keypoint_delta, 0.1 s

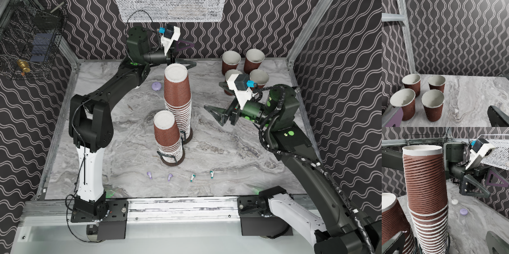R 74 500 338, -85 13 51, 52 2 86, 89. L 5 533 538, 100 1 7, 7 -3 -100, 89. Camera 830, 0 90 43, 100 0 0

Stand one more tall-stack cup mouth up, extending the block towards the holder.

R467479498497492478487488494 L500499499500500496499501505
